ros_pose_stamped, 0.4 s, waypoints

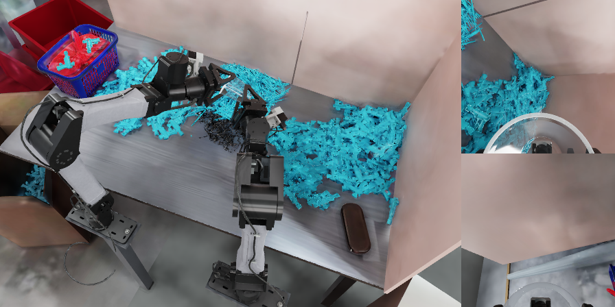R 437 -20 236, 82 55 13, -8 34 -94, 54. L 437 37 257, 77 -56 -31, 9 -38 92, 67. Camera -234 -290 1001, 51 24 -83, 42 -91 0
right_pose: {position: {x: 0.4368, y: -0.0197, z: 0.2360}, orientation: {x: -0.521, y: 0.404, z: -0.238, w: 0.713}}
right_gripper: {position: 0.0542}
left_pose: {position: {x: 0.4370, y: 0.0372, z: 0.2566}, orientation: {x: 0.761, y: 0.274, z: 0.333, w: 0.486}}
left_gripper: {position: 0.0665}

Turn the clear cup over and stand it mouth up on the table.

right_pose: {position: {x: 0.4307, y: -0.0182, z: 0.2401}, orientation: {x: -0.509, y: 0.400, z: -0.233, w: 0.725}}
right_gripper: {position: 0.0524}
left_pose: {position: {x: 0.4300, y: 0.0366, z: 0.2632}, orientation: {x: 0.762, y: 0.266, z: 0.329, w: 0.489}}
left_gripper: {position: 0.0650}
